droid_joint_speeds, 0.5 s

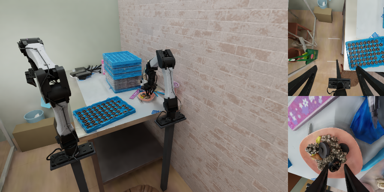R joints -9 110 76 -59 -9 -23, 335 -336 42, -3 17 -99, 23 -96 -17, 40. L joints 14 77 99 -84 7 10, 275 355 313, 47 0 -88, 2 -100 1, 95. Camera -662 256 652, 77 -42 -48, -48 -88 0

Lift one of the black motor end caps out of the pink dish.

[0.00, 0.00, 0.00, 0.00, 0.00, 0.01, 0.74, 0.00, 0.00, 0.00, 0.00, 0.00, 0.00, 0.00]
